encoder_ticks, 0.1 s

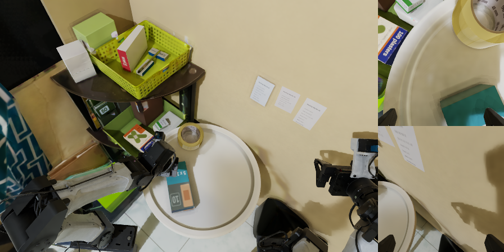R joints -42 38 64 -68 -35 -27, 188 -347 394, 83 2 -55, 2 -100 0, 95. L joints -41 76 37 -19 -16 -33, 262 143 156, 56 -12 -82, -10 -99 7, 94. Camera -83 31 960, 53 3 -84, 7 -100 1
1575,2483,2775,1275,1654,1738,95,1580,2914,2464,1827,1865,1677,94

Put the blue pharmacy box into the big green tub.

1575,2483,2775,1275,1654,1738,95,1418,2958,2555,1621,1716,1353,95
